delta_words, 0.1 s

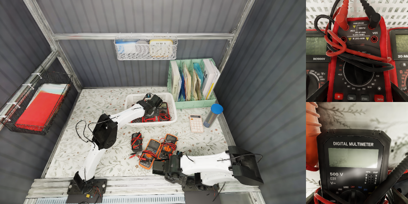R 107 848 164, 6 99 9, 92 -2 -40, 87. L -28 805 563, -3 83 55, 100 -1 6, 76. Camera 873, 0 78 63, 100 0 0

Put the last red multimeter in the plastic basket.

R left 3 down 2 away 1 tipleft 1 L left 1 down 14 near 1 tipaway 0 close 40
